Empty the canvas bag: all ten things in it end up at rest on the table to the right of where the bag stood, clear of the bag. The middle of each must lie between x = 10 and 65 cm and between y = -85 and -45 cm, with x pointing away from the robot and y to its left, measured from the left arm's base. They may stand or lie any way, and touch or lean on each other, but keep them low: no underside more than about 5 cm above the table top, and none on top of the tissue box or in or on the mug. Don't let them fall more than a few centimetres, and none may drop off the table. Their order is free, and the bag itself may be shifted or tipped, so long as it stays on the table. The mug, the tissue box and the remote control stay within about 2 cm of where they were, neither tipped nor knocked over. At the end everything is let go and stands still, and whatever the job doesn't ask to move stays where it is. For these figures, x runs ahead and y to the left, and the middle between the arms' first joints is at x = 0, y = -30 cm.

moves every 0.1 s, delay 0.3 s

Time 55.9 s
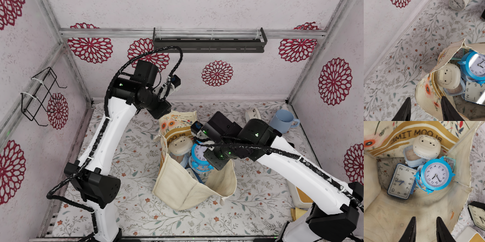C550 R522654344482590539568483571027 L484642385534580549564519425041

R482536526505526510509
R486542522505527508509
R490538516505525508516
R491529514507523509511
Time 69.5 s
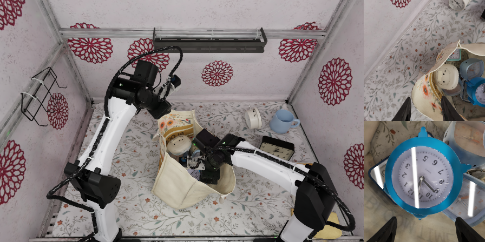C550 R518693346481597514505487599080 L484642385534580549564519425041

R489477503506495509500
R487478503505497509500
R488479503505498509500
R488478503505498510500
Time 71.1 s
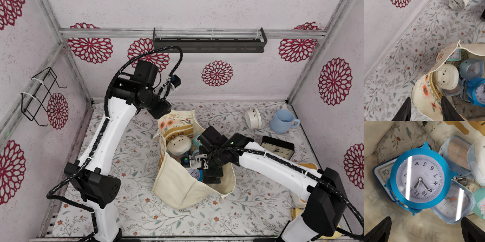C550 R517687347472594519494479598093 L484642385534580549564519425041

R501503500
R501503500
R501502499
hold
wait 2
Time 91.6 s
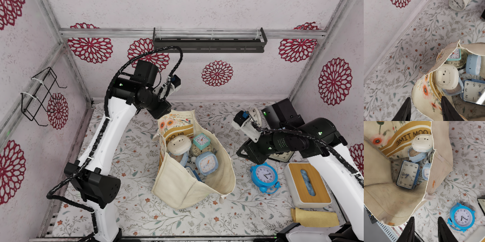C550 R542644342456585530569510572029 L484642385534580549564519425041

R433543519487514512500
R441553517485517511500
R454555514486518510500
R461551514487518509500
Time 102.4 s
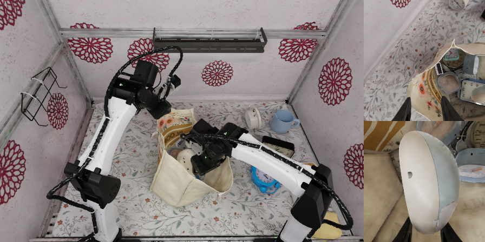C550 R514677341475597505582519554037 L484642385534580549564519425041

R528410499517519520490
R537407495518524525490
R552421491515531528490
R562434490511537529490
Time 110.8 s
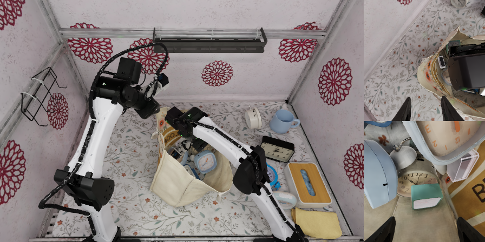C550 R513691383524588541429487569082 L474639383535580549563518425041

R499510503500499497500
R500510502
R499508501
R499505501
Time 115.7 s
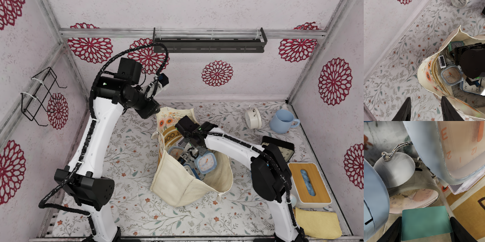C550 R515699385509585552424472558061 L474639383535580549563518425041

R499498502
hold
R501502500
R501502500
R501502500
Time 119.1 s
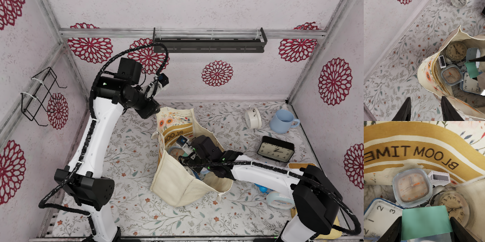C550 R506689365461571558563475573061 L474639383535580549563518425041

R513437468481500504490
R517416471487495503490
R522398484497492504490
R528391494505490504490
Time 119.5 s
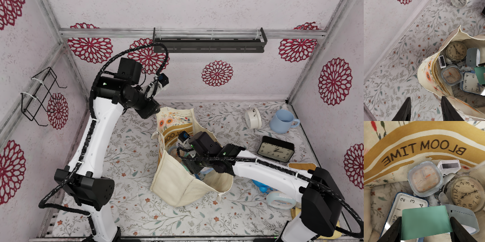C550 R505682357461580545572496569061 L474639383535580549563518425041

R541389512518494507490
R548389524528498510490
R566426530530506508490
R579455533530512507490
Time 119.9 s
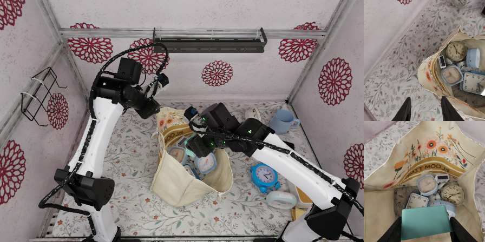C550 R509646356452575546569500572061 L474639383535580549563518425041

R580502534524516506490
R574530537521517506490
R558550538519515506490
R549555540520514507490
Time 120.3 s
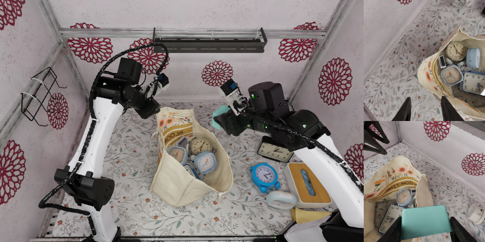C550 R534625365455557569578488561061 L474639383535580549563518425041

R536554536522511508490
R529551532524510508490
R516557522522507507490
R509563516519505506490
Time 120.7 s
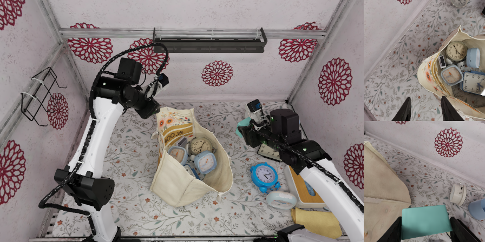C550 R558652373472553580590485541061 L474639383535580549563518425041

R503578504507502503490
R500589494497501500490
R498556496
R497524503506500503490
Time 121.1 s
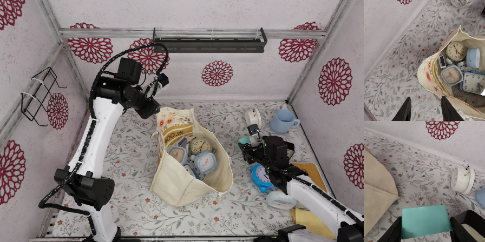C550 R565685375478550584593484534061 L474639383535580549563518425041

R495495511512499505490
R496494509510499504490
R497495505508499503490
R498495502506499503490
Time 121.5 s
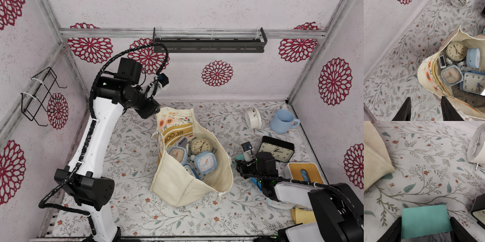C550 R566708372481558579593485534061 L474639383535580549563518425041

R498495501505499503490
R498496500504499502490
R499497500503499502490
R499498499503499502490
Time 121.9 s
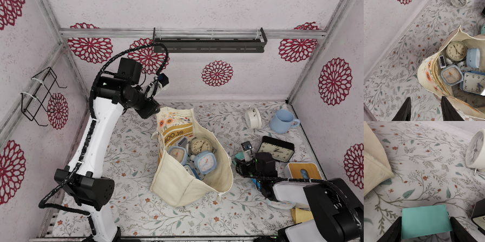C550 R566707373480555581593484533061 L474639383535580549563518425041

R499498500503499502490
R499498501502500502490
R499497501
R499498501
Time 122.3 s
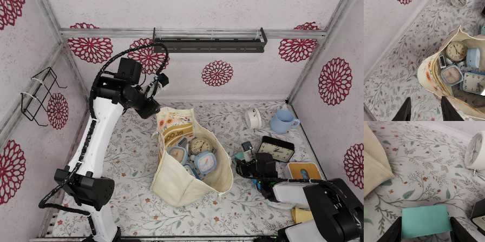C550 R566707373480553582593484533061 L474639383535580549563518425041

hold
hold
hold
hold
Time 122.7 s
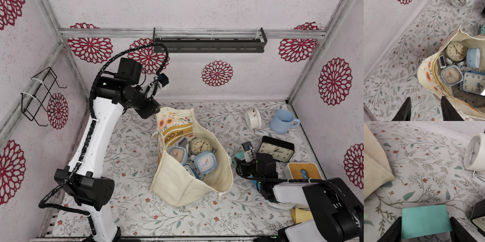C550 R566706373479552583593485533061 L474639383535580549563518425041

hold
R500501499500500500522
R500501500500500500522
R500501500500500500517
R500502499
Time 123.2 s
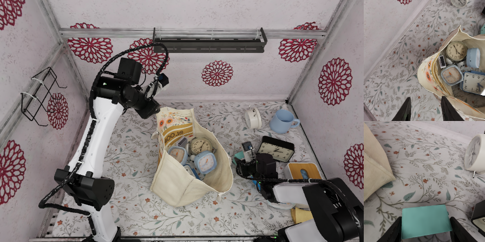C550 R566706373479551583593485533063 L474639383535580549563518425041

R500502499
R500503499
R508514468483500496500
R515525438468500494500
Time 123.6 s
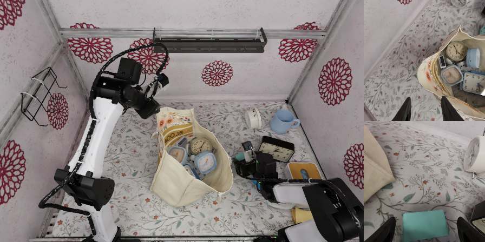C550 R566706374479551584593485533082 L474639383535580549563518425041

R512491435470500496493
R506462445476500499493
R499441455479499500489
R495432458480498501492
R491438452477496500486
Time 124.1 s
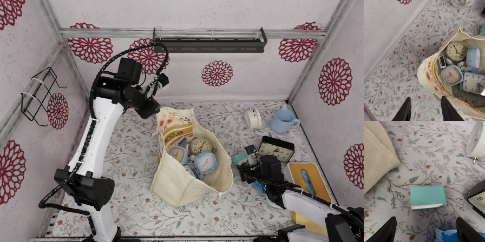C550 R568702363480563575593489535077 L474639383535580549563518425041

R490443447474496500490
R482445447473494500482
R476445449472493500487
R461452455471489500478
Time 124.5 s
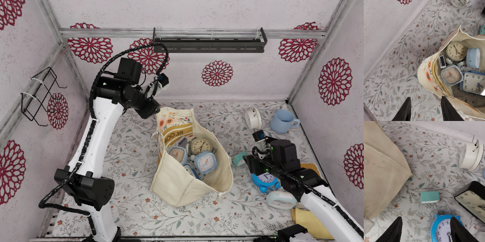C550 R565673356475567570593495537061 L474639383535580549563518425041

R450461460470488498485
R436482467469486496486
R430497472470486494493
R429520479473485493495
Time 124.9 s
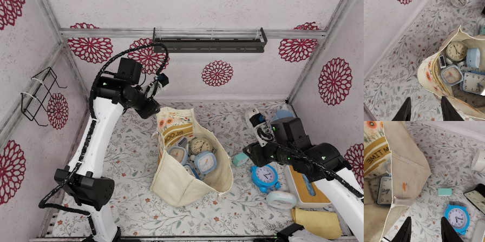C550 R552649348466577554588506547035 L474639383535580549563518425041

R430530484478484493500
R439545490483481493500
R446551496487478495500
R468553498492477496500
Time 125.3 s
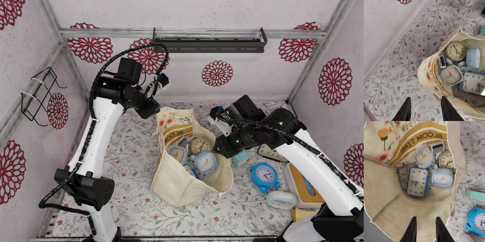C550 R524649345462589525578517560025 L474639383535580549563518425041

R484551500496476497500
R498544499500474497505
R502538501502473497505
R503532502504472496509
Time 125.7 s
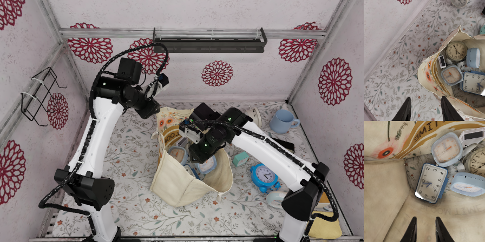C550 R509668345467594504568521570024 L474639383535580549563518425041

R505530503505473496507
R507527503506473495510
R509525503506473494507
R510523504507473492511
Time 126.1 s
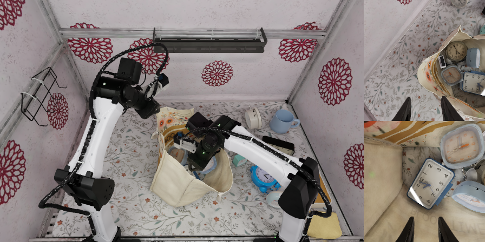C550 R508680345470595498550518585033 L474639383535580549563518425041

R511523504507473491508
R513522503507473490512
R513522502506473490508
R514521502506472490512
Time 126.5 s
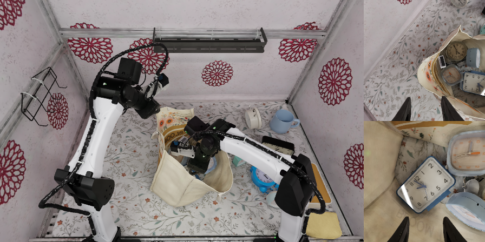C550 R508687347474596497528511595046 L474639383535580549563518425041

R514521502505472489508
R514521501505472488512
R514520501504471488508
R515519500504472488512
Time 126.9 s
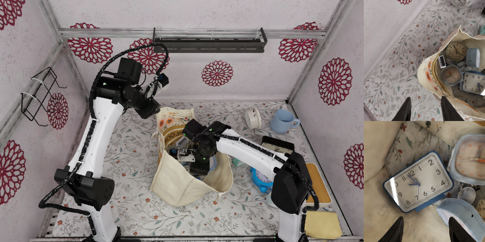C550 R510692349480598499505502600061 L474639383535580549563518425041

R516518499503472488508
R515517498503473488512
R515517499502474487508
R514517496500477488511
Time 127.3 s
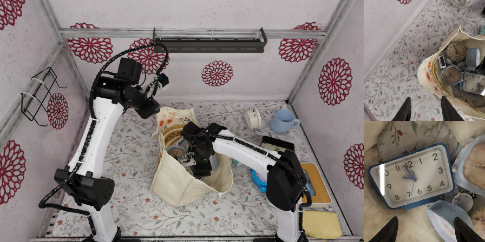C550 R511697351487599502481496598076 L474639383535580549563518425041

R512517494499481488508
R511512492498486491500
R509508491498491492500
R509505491497494494500
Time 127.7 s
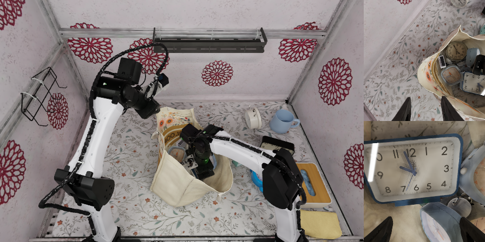C550 R513701353493600504461493592091 L474639383535580549563518425041

R508504490497495494500
R508504490496496494500
R508504490496496494500
R508504491496497495500
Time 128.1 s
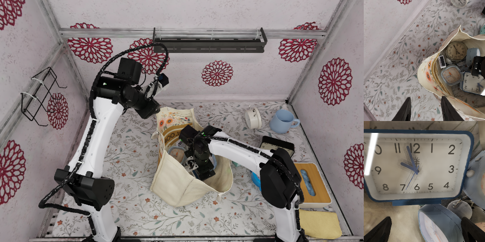C550 R513703353495600505454493589093 L474639383535580549563518425041

R507502493497498496500
R504500496
R502499498
hold
